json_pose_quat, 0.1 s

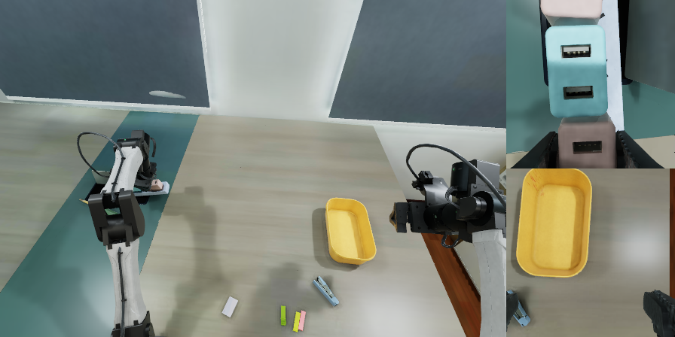R 277 -353 314, 50 -2 -87, 2 -100 3, 81. L 496 465 94, 16 21 -96, 99 0 17, 27. Camera -80 39 838, 69 2 -73, 7 -100 3
{"right": {"position": [0.277, -0.353, 0.314], "rotation": [0.014, 0.966, 0.012, 0.258], "gripper": 0.081}, "left": {"position": [0.496, 0.465, 0.094], "rotation": [0.016, -0.695, -0.706, -0.133], "gripper": 0.027}}

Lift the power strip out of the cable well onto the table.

{"left": {"position": [0.477, 0.435, 0.120], "rotation": [0.039, -0.704, -0.692, -0.156], "gripper": 0.000}}
